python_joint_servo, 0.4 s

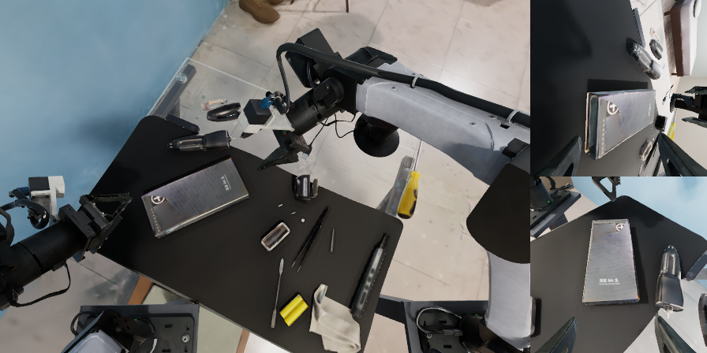R joints 35 135 112 -49 -54 -67, 337 95 103, -32 77 -55, 93 38 -2, 69. L joints 45 68 30 -42 52 1, 223 345 88, 63 -47 -62, 33 -55 76, 69. Camera 118 85 587, 32 -2 -95, -1 -100 2
right.servo_j([0.618, 2.359, 1.949, -0.854, -0.937, -1.170])
right.gripper.move(0.069)
left.servo_j([0.779, 1.193, 0.526, -0.731, 0.901, 0.014])
left.gripper.move(0.069)

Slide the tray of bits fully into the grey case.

right.gripper.move(0.070)
left.servo_j([0.783, 1.187, 0.528, -0.730, 0.943, 0.026])
left.gripper.move(0.070)
